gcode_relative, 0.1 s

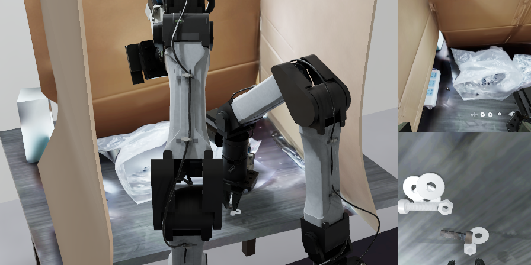R 298 -92 29, 3 1 -100, -74 -67 -3, 18. L 269 90 424, 84 -2 -54, -3 -100 0, 92. Camera -669 438 844, 79 -37 -49, -42 -91 0

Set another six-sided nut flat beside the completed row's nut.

T1 G91 G1 X-0.7 Y-0.4 Z-4.6 A-0.1 B0.6 C-2.9 S17.8
